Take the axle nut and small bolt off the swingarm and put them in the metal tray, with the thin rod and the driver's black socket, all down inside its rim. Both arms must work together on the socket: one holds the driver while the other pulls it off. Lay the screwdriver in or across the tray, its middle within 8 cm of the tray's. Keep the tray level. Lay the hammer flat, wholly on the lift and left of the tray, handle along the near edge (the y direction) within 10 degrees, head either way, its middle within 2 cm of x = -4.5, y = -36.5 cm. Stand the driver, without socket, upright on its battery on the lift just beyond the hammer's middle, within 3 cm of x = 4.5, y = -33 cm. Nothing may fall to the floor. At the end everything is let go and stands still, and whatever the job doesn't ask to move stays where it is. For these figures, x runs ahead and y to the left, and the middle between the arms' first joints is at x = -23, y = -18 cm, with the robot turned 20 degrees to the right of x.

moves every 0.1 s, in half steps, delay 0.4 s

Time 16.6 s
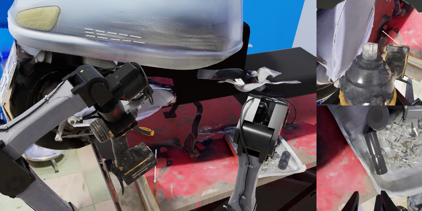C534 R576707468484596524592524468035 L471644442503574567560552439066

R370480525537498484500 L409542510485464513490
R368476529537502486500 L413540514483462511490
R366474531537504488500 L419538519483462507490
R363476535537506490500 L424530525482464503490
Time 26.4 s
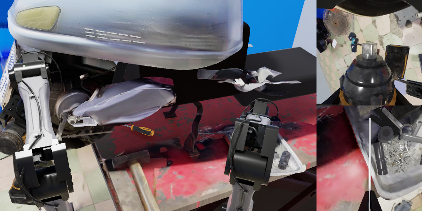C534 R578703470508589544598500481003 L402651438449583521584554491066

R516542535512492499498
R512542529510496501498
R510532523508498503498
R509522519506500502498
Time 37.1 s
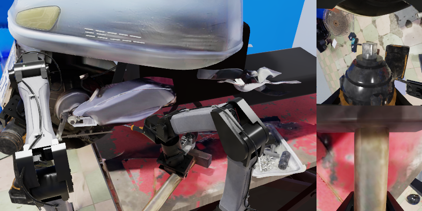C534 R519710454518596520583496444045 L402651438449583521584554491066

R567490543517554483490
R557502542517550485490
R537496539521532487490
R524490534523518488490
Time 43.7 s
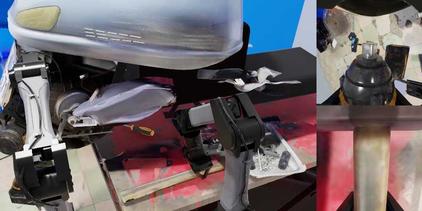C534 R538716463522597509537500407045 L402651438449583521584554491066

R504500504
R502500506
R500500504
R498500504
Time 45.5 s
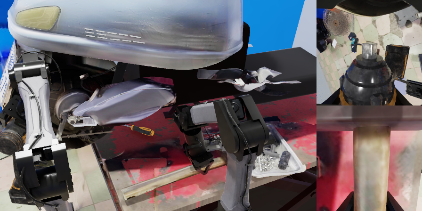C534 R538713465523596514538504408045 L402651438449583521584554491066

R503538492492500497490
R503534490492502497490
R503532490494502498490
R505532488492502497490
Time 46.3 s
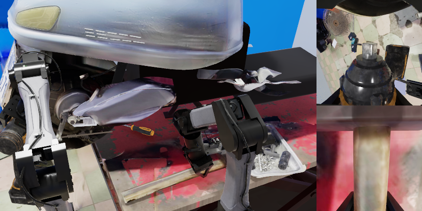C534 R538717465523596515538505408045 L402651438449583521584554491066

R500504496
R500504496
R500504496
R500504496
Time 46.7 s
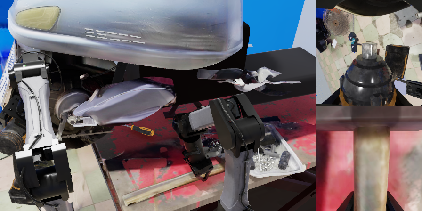C534 R539720464524596512538502408045 L402651438449583521584554491066

R500504496
R500504496
R500504496
R500504496
R502504496
R502504496
R502504496498500500522
R502504496498500500522
R502504496498500500520
R499504490
R499504490
R499504490
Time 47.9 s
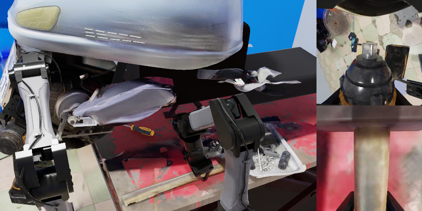C534 R539720465525596513538503408055 L402651438449583521584554491066

R497488492502500504500
R497472492508500507500
R494444498519498511500
R492418503531496516500
R477416518534474508500
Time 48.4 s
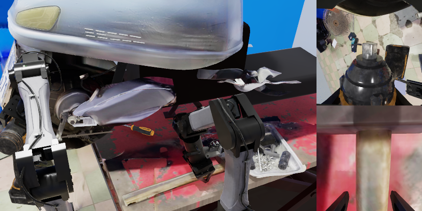C534 R539720465525596514538503408065 L402651438449583521584554491066

R466428528530454498500
R449454545527434486500
R442470558531426480500
R433484574538422478500
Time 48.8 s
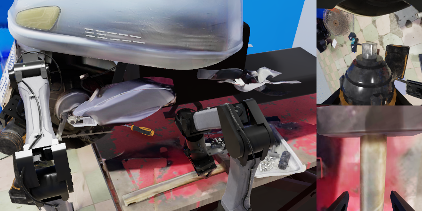C534 R539712465521595524539515409065 L402651438449583521584554491066

R424494581544420479500
R420500585546422479500
R416506587545426481500
R418506585543432481500
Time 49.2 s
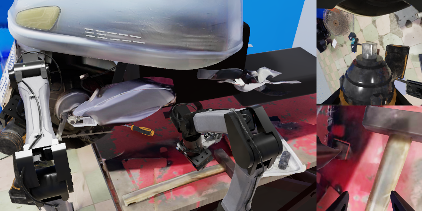C534 R533707468516590540565521427065 L402651438449583521584554491066

R418500581545436483500
R419492577545440487500
R421488571543444489500
R423484567541446493500
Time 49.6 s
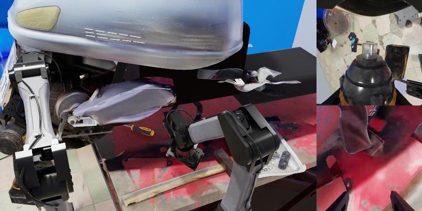C534 R523712476507583556589520459065 L402651438449583521584554491066

R422484563538448495500
R419484565536446496500
R417486567536444498500
R417478579536440500500
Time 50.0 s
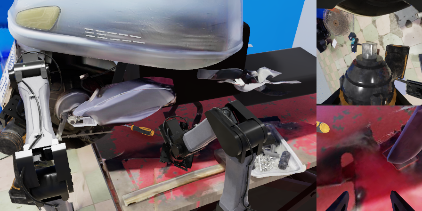C534 R516716484498574567598514488065 L402651438449583521584554491066

R416466593538438505500
R421464601536438508500
R425464597535438510500
R430468591533440512517
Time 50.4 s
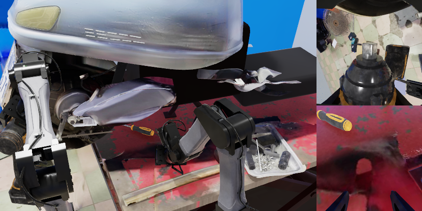C534 R509719490487567573599506512065 L402651438449583521584554491066

R434472584533442514517
R441476574529446514509
R448482563527452514500
R455482537521462511500
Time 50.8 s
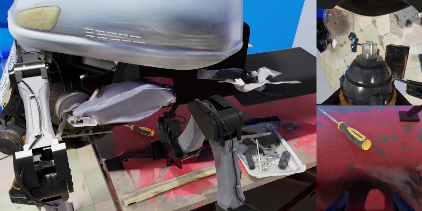C534 R502719503470559575593503535069 L402651438449583521584554491066

R463482520515472511500
R469482508511480509500
R473482508509484509500
R475482510509488509500
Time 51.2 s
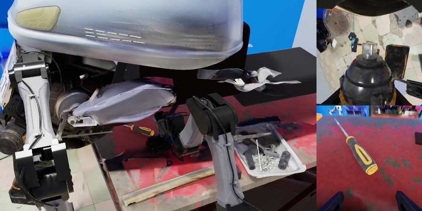C534 R498720514454551573585502553082 L402651438449583521584554491066

R477482512509488509500
R481482513509492509500
R487482509508494507500
R493484508508498505500
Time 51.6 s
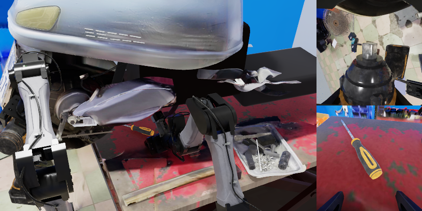C534 R496720514449550570582502558082 L402651438449583521584554491066

R497484508506500502500
R499488508
R502494506
R502498502
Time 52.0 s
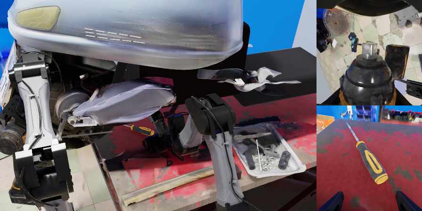C534 R494719514445547569579503561082 L402651438449583521584554491066

hold
hold
hold
hold
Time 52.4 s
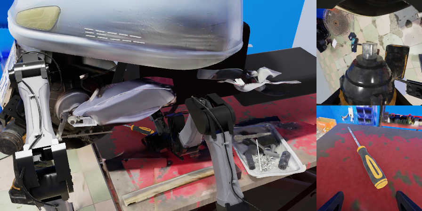C534 R493717515444545570579502562082 L402651438449583521584554491066

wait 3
R495502512502500500500
R487502521
R474504536506498502500
R463508544506496502500
R459510543506496502500
R457510539506496502500
R460508529504496502500
R461508519504494502500
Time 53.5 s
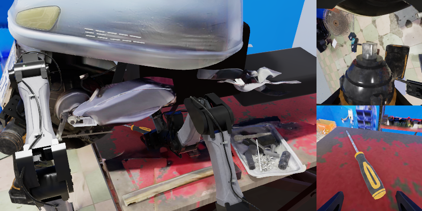C534 R491717520444542571579502562082 L402651438449583521584554491066

R471508508502496500491
R480508499500496500491
R484508495498498500494
R484508493
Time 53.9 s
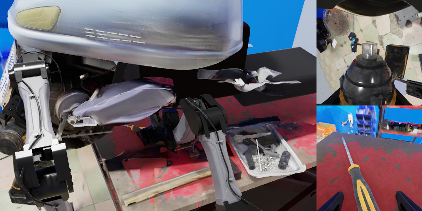C534 R487717527442539572578500562082 L402651438449583521584554491066

R486508495
R484508493
R486508493498496500485
R492506495498498500485
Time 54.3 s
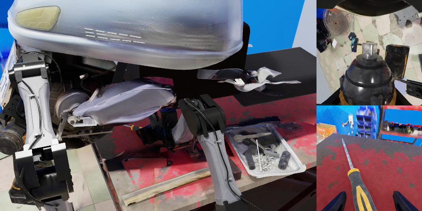C534 R486718529442538572578500563073 L402651438449583521584554491066

R498504500500500500492
hold
hold
hold
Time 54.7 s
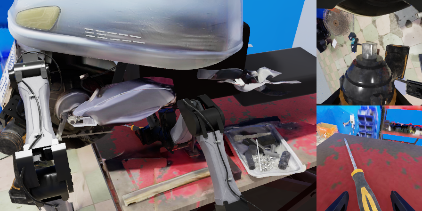C534 R484718528441538571577500564062 L402651438449583521584554491066

R500498500500500500490
R500498500500500500490
R500498500500500500494
hold
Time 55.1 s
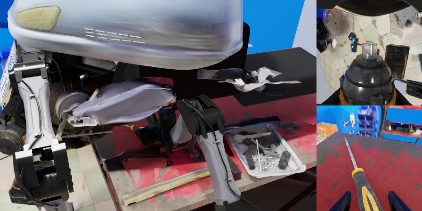C534 R484719528441538571577500564059 L402651438449583521584554491066

hold
hold
R500498500500500500491
R500498500500500500491
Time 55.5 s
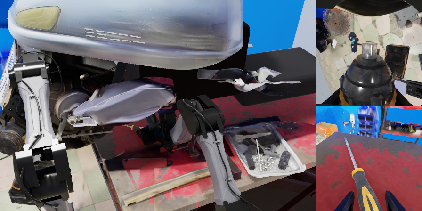C534 R484719528441538571577500564049 L402651438449583521584554491066

R500498500500500500495
hold
hold
hold
R500498500500500500491
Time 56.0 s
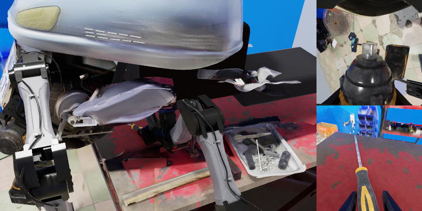C534 R484719528441538571577500564040 L402651438449583521584554491066

R500498500500500500491
R502498500500500500495
hold
hold
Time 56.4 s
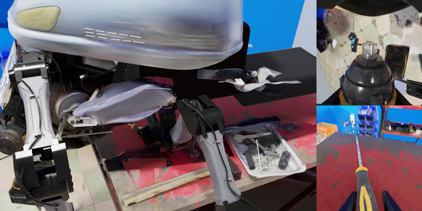C534 R484719528441538571577500564038 L402651438449583521584554491066

hold
R502500500500500500493
R502498500500500500493
hold
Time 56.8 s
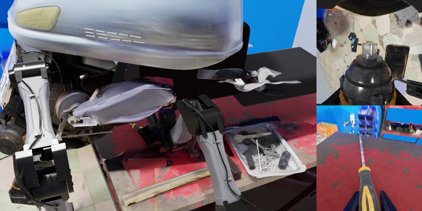C534 R484719528441538571577500564032 L402651438449583521584554491066

hold
hold
hold
R502500500500500500475
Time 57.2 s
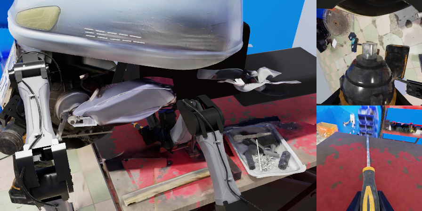C534 R484719528441538571577500564026 L402651438449583521584554491066

R502500500500500500475
R502500500500500500476
hold
hold
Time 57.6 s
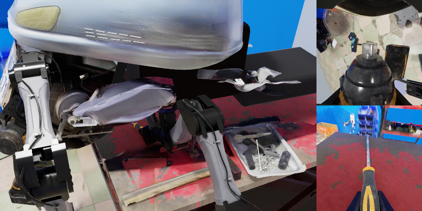C534 R484719528441538571577500564026 L402651438449583521584554491066

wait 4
R507496490
R515492481
R529492462
R540492447
R548490437
R553488433
R541476421504500500490
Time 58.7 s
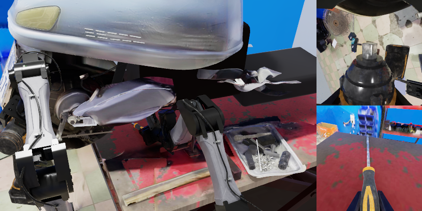C534 R484719527441538571577500564025 L402651438449583521584554491066

R528462412508500499490
R521448403512500499490
R518436405518502499490
R527420404522500501490
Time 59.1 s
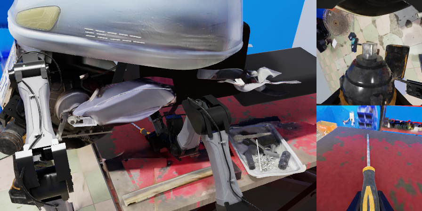C534 R492719517442540571578501563025 L402651438449583521584554491066

R539404404526500502490
R566394410528498504490
R584394413526494504490
R602412421520490503490
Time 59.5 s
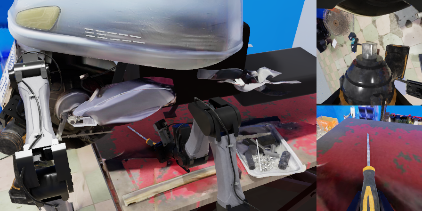C534 R498718499444544570578500563025 L402651438449583521584554491066

R602438415512482501490
R586468410504476500490
R573490403498472500490
R557500402498470504490
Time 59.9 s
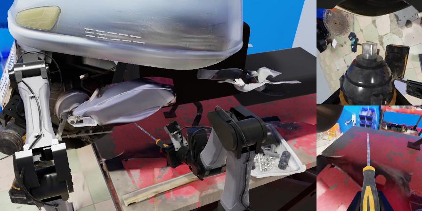C534 R510703484444536575579494561025 L402651438449583521584554491066

R551502401497470508490
R543496403503474512490
R539486404507478517490
R542466411512486523490
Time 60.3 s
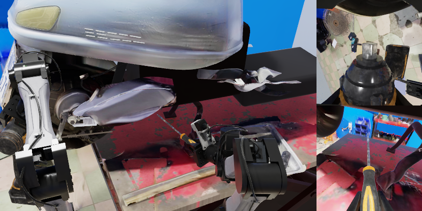C534 R530692475445528579580488559025 L402651438449583521584554491066

R549448421518494529490
R572442447516508531490
R590436468516518529490
R599472493504522524490
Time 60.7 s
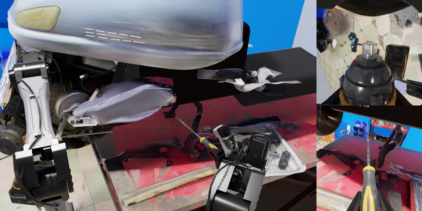C534 R546689465447523581581485557025 L402651438449583521584554491066

R604516509491524521490
R596558535477522514490
R597574555470522500490
R605572577469524488490
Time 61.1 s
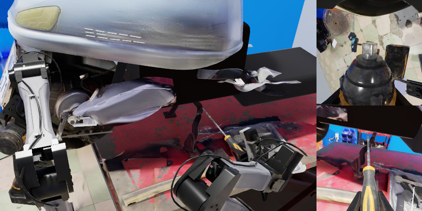C534 R565681458460513591590487542025 L402651438449583521584554491066

R612562596469526484490
R608548595477530484490
R602538589481534487490
R574536561491528491490
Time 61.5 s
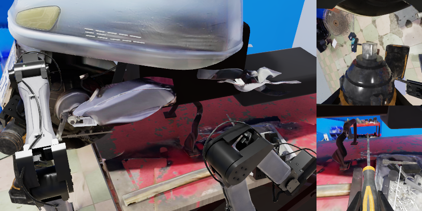C534 R580693463470524592595504530025 L402651438449583521584554491066

R551538542496520494490
R529536522500510496490
R515530515504504498490
R505520512
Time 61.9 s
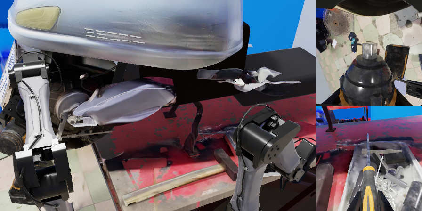C534 R594703476483540590598502518025 L402651438449583521584554491066

R499520510
R496512506
R492508503
R488506501
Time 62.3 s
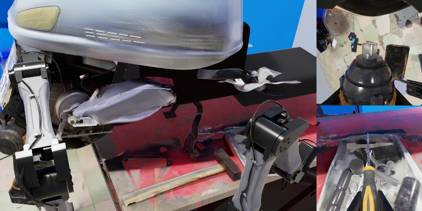C534 R599710479490543590599501511025 L402651438449583521584554491066

R488506501
R486508499
R486508499
R488506501
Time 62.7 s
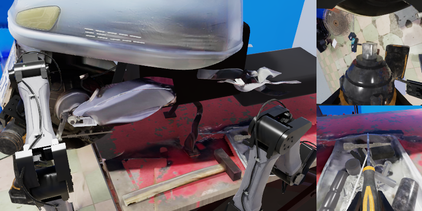C534 R601711480491541591599499511025 L402651438449583521584554491066

R492502501
R496498502
hold
hold
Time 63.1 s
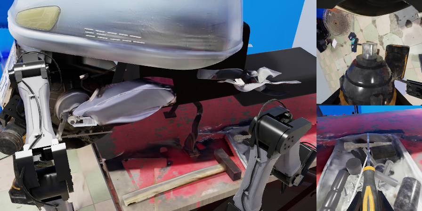C534 R600712480491541591599500511025 L402651438449583521584554491066

hold
hold
hold
hold
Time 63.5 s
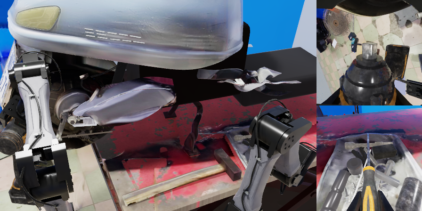C534 R600712480490541591599500511025 L402651438449583521584554491066

hold
R500500500498500500514 L508498501500508500490
R500500500498500500513 L516496503500516500490
R500486500502500496512 L534494504500532500490
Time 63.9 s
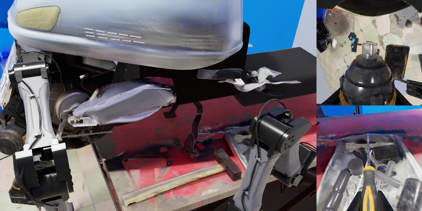C534 R599712480489540591599500512025 L402651438449583521584554491066

R500472500505500492500 L550490507500546500490
R496448498507504486500 L566490508502558498490
R490424495509506483500 L574492509504562496490
R453426485493516489528 L581496511502564496490
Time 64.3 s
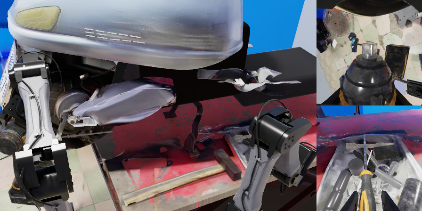C534 R599712480489540591599500512037 L402651438449583521583554489066

R422444473474526500528 L585500518500566496490
R389476454457536511515 L593502520500566496490
R384502438447544518500 L599504523500564494490
R405532425443550520500 L609504519502564494490
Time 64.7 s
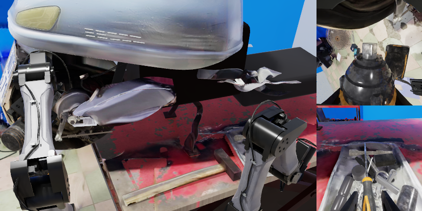C534 R597704481491536593599493512044 L410648440455583534578555469066

R429548417443552520500 L617502516502562494490
R467556422447550514500 L623502512503554492490
R490550433455544509500 L624502510503546492490
R515534451470538502500 L618500508503530492490
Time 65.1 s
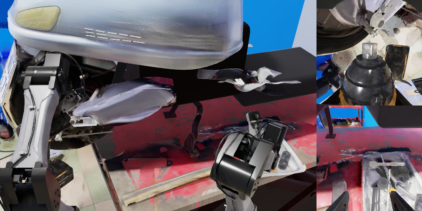C534 R575690479494542590599493510065 L423648442466583545563555446066

R526514470482530499500 L613500512500520496490
R529498482492524495500 L609496515500508498490
R527490490496518494500 L607488517502502498490
R524486494499514492500 L605478521506496496490
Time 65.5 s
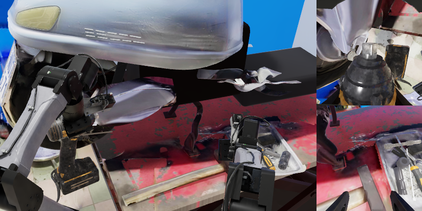C534 R562695471499560580600503499065 L444648444485583554542555428066

R522484495501512492500 L601476523506492496490
R518482497503510492500 L594480526506490496490
R514484499502506494500 L588484526506488498490
R508492501 L584484530508488497490
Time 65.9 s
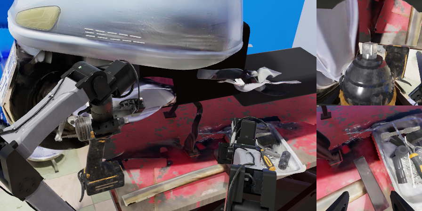C534 R563698468504565576600504492065 L465651446492585552532552420066

L584480534513486493490
L580474537519486487490
L576468539523484480490
L558464536523486480490
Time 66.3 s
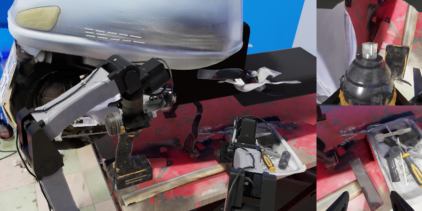C534 R565696468509564576599501488065 L484650451495585553534551421066

L542460531523486480490
L517460521521488485490
L499458512517490491490
L489458507515492493490
